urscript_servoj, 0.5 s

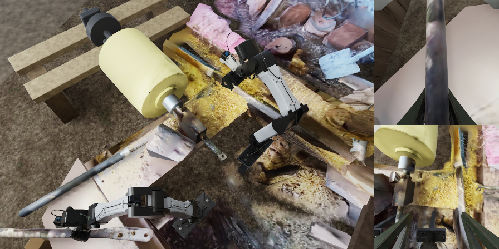R joints -13 76 98 -83 -7 -12, 272 -273 311, 49 1 -87, 1 -100 0, 92. L joints 51 117 79 -17 -12 17, 292 648 55, 19 57 -80, 64 -69 -34, 35. Camera -100 377 1208, 34 -34 -88, -71 -71 0
servoj([-0.2313, 1.3201, 1.7051, -1.4560, -0.1159, -0.2061]) # right
rq_move(0) # right
servoj([0.8896, 2.0466, 1.3804, -0.2910, -0.2068, 0.3042]) # left
rq_move(159) # left

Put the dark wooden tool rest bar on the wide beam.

servoj([0.8974, 2.0860, 1.3242, -0.1565, -0.2382, 0.2840]) # left
rq_move(255) # left
